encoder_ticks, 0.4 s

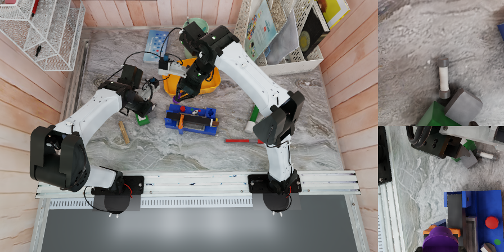R joints 39 125 130 -85 -36 -29, 283 56 199, -28 54 -79, 88 -19 -44, 27. L joints -16 90 58 -43 5 21, 301 200 59, 20 -15 -97, -62 -79 -1, 40. Camera -18 20 808, 30 1 -95, -1 -100 -1
2497,3471,3531,1076,1641,1724,27,1867,3072,2703,1553,2109,2292,40

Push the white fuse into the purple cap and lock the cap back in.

2497,3470,3531,1076,1641,1724,17,1830,3189,2770,1612,2094,2224,40
